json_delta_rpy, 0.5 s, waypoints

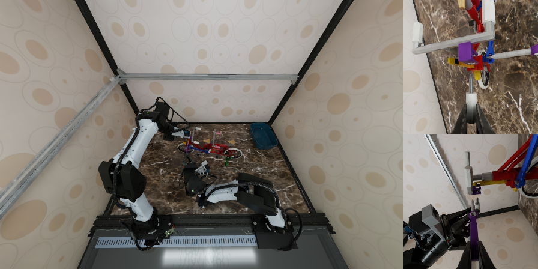R 282 134 222, 98 19 10, 4 31 -95, 9. L 404 187 241, 34 -38 -86, -88 21 -43, 11. Camera -55 63 793, 65 -1 -76, -1 -100 1

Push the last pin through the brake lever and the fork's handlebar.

{"right": {"position": {"x": 10.2, "y": 1.7, "z": -12.0}, "rotation": {"roll": -2.5, "pitch": 0.9, "yaw": -1.2}, "grip": 0.00}, "left": {"rotation": {"roll": 0.1, "pitch": 0.5, "yaw": 0.5}, "grip": 0.00}}
